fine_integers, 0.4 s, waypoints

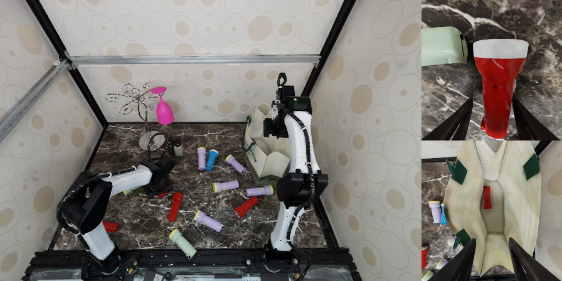R 421 -329 267, 35 -2 -94, -6 -100 0, 55. L 288 167 17, 17 11 -98, 43 -90 -3, 66. Camera -120 -59 878, 64 -2 -77, -1 -100 1
42093,-32943,26701,30788,-923,5557,5518,28840,16721,1666,-29800,-6624,-2910,6611

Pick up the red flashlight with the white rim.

42089,-32943,26687,30794,-923,5529,5420,29795,16390,1729,-30001,-6583,-3364,6612
